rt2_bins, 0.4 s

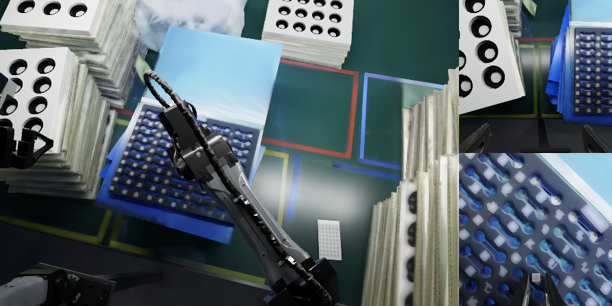R 378 85 299, 35 32 -88, 68 -73 0, 18. L 275 354 455, 47 -2 -88, -1 -100 2, 93. Camera 152 -64 943, 35 8 -93, 22 -97 0

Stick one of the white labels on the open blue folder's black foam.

0 128 128 138 126 130 128 202 128 128 128 128 128 128 0
